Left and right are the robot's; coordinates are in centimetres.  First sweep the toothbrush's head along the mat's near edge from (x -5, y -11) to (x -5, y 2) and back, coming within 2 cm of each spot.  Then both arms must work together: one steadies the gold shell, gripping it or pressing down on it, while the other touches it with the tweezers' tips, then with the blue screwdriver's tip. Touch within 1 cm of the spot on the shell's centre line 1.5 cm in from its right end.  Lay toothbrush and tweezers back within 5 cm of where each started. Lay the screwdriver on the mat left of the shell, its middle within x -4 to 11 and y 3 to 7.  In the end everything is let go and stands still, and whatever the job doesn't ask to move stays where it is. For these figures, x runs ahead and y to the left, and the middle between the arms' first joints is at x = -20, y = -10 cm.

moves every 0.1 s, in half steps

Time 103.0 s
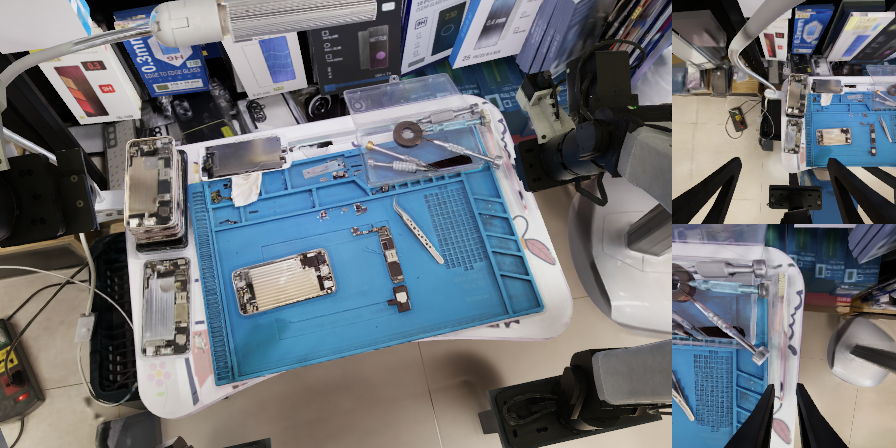C568 R568682346489593534596501528024 L431620304490588546598500520092

R497546518
R497530518
R497522522506500500500
R495518522506500500500
R497522518
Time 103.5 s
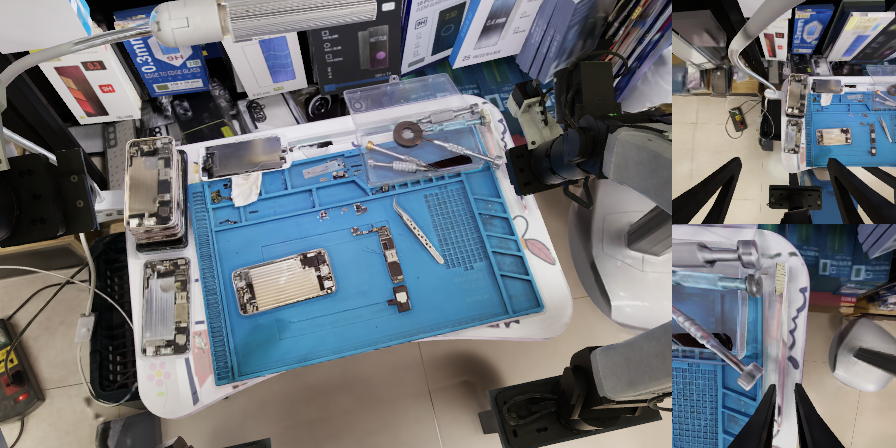C568 R568690348489594534596501529021 L431620304490588546598500520092

R497520514
R499516512
R499514512
R498516510
R498518508
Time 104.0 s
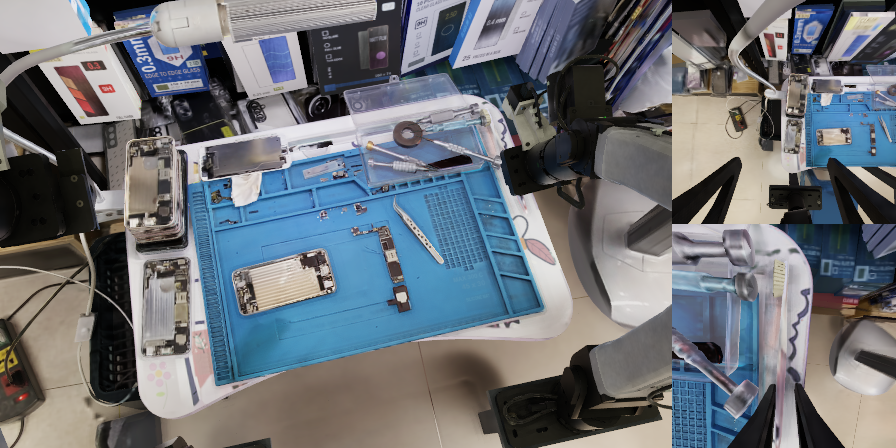C568 R567694350489593534596500529021 L431620304490588546598500520092

R498514508
R498508506
R498508502
R498508500
R500508498
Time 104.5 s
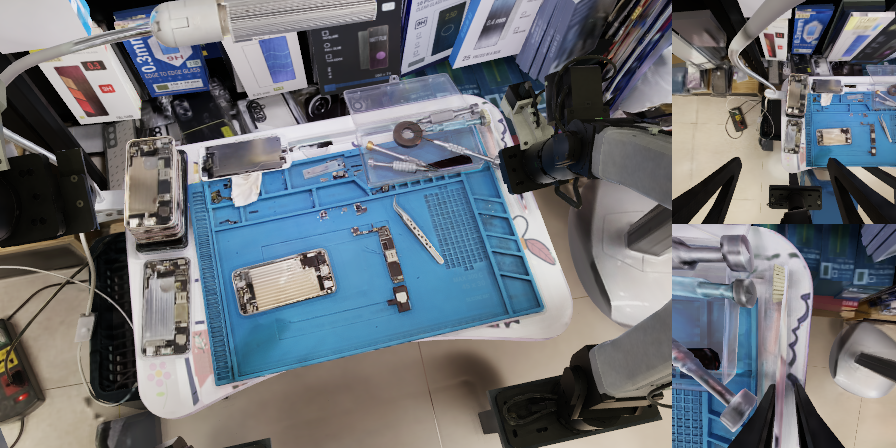C568 R567694351489593536596500529021 L431620304490588546598500520092

R500508498
R500508496
R500508496
R500508496
R500508496
R500508496
R500508496
R500508496
R500508496
R500508496498500502479
R500508496498500502479
R504508496498502500493
